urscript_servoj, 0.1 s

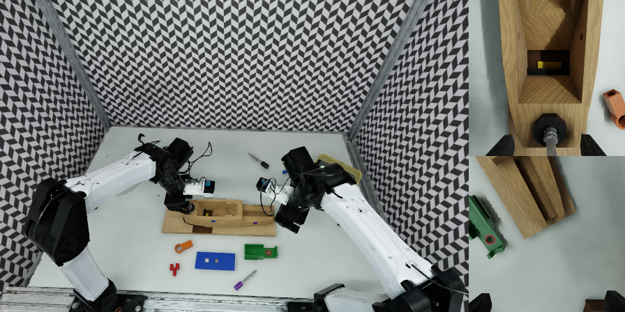R joints 23 73 68 -69 0 -41, 237 -201 176, 24 10 -97, 88 -44 17, 91. L joints -28 100 78 -61 13 59, 286 109 104, -1 -25 -97, -100 -3 2, 54. Camera -110 -51 817, 65 2 -76, 4 -100 1
servoj([0.4045, 1.2737, 1.1954, -1.2115, 0.0001, -0.7201]) # right
rq_move(9) # right
servoj([-0.4951, 1.7385, 1.3570, -1.0605, 0.2205, 1.0277]) # left
rq_move(109) # left

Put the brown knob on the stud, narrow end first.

rq_move(8) # right
servoj([-0.3955, 1.7246, 1.4511, -1.1778, 0.2106, 1.0211]) # left
rq_move(106) # left
